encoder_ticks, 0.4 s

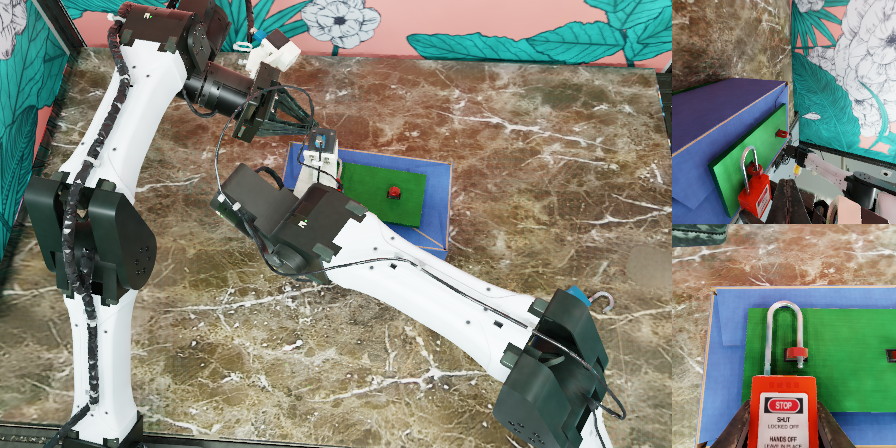R joints 59 123 114 -61 36 60, 338 58 178, 64 -7 -76, -13 -99 -2, 39. L joints -9 135 134 -87 66 -2, 429 82 234, -12 -91 -41, -7 -40 91, 0. Camera -3 3 873, 41 5 -91, 6 -100 -2
2718,3445,3342,1350,2460,2731,39,1945,3580,3572,1064,2798,2027,0

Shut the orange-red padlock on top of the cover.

2728,3440,3332,1331,2480,2753,26,1922,3540,3453,1229,2776,1959,0
